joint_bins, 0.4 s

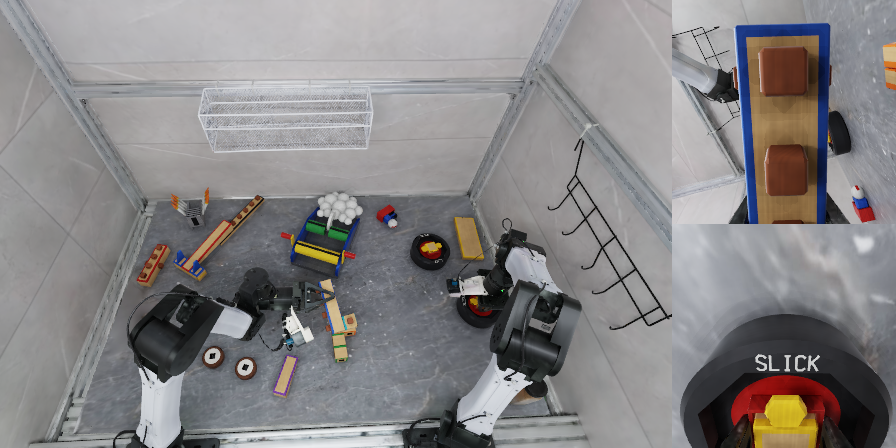R joints -27 110 80 -59 -1 -109, 320 -464 47, 0 0 -100, 99 -14 0, 38. L joints -31 120 49 67 60 108, 313 -48 122, 0 -100 -2, 25 2 -97, 31. Camera -67 -30 912, 61 -4 -79, -5 -100 2

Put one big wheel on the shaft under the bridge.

129 117 147 98 128 130 0 128 128 128 128 128 128 0
